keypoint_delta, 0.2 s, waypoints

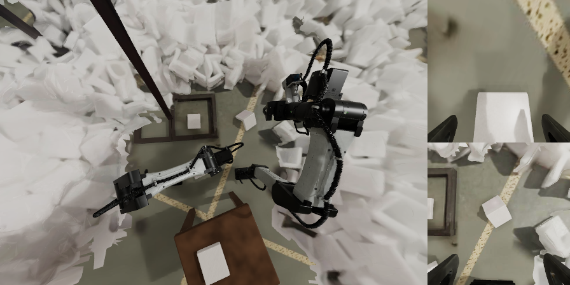R 275 452 221, -6 88 46, 100 2 8, 94. L 11 691 14, 5 100 3, 49 0 -87, 93. Camera 772, 4 98 18, 100 -4 0

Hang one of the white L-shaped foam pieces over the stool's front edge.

R500500500500500500500500500 L495509495499497488495503496
